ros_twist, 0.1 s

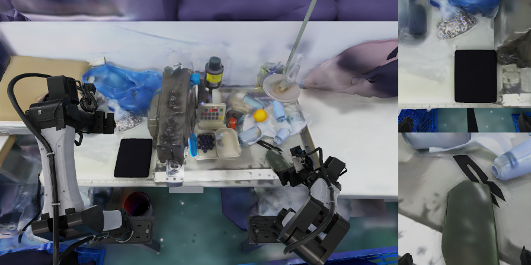R 234 -344 66, 68 30 -67, 41 -91 1, 92. L 276 332 314, 48 0 -88, 0 -100 0, 92. Camera -134 4 930, 52 1 -85, 0 -100 -1

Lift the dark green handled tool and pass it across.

right_twist: {linear: {x: 0.027, y: 0.007, z: -0.070}, angular: {x: 0.02, y: 0.02, z: -0.02}}
right_gripper: {position: 0.092}
left_twist: {linear: {x: 0.000, y: 0.000, z: 0.000}, angular: {x: 0.00, y: 0.00, z: 0.00}}
left_gripper: {position: 0.092}
